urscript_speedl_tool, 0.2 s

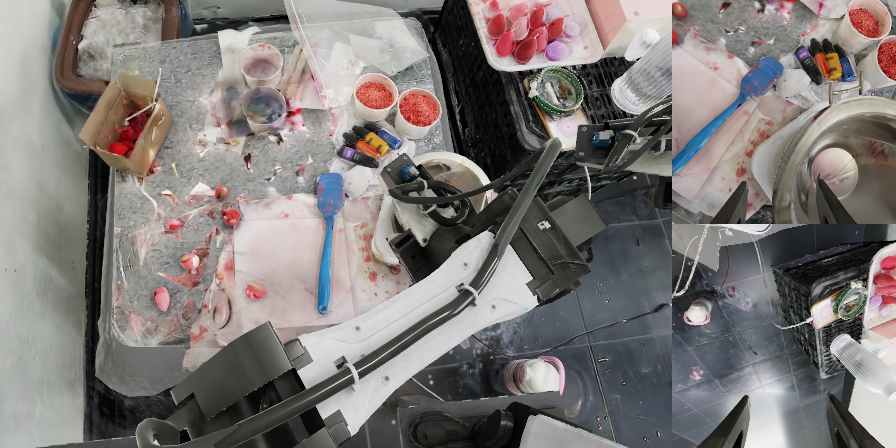R 353 427 197, 12 95 29, 8 -30 95, 53. L 123 569 167, -29 83 48, 78 -8 62, 46. Camera 682, 5 96 29, 100 -5 0

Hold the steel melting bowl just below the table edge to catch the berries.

speedl(in_tool([0.000, 0.000, 0.000, 0.00, 0.00, 0.00]), a=5) # right
rq_move(116) # right
speedl(in_tool([0.000, 0.004, 0.000, -0.02, 0.01, -0.01]), a=5) # left
rq_move(253) # left
